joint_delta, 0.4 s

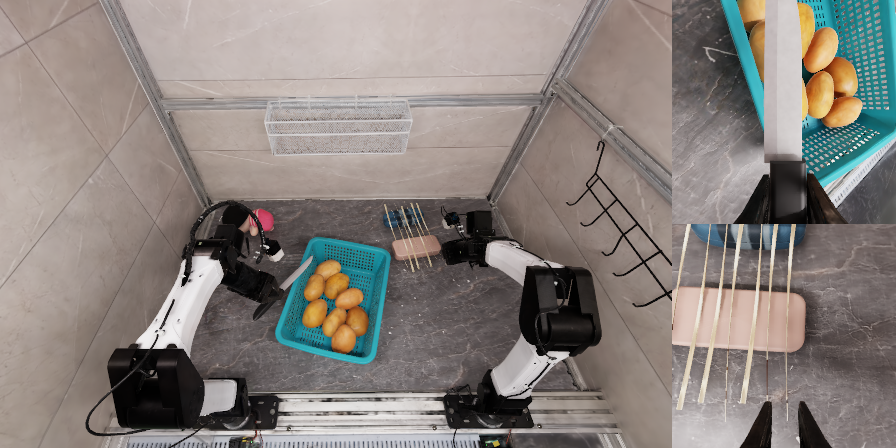R joints -2 99 61 -18 -8 -14, 427 -296 89, 55 13 -83, 23 -97 1, 19. L joints -1 76 64 -71 29 24, 236 217 181, 10 -50 -86, -47 -79 41, 24. Camera -133 54 883, 65 1 -76, 0 -100 -1

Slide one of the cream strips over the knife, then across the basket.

R493529498524489490499 L483513539512553493476
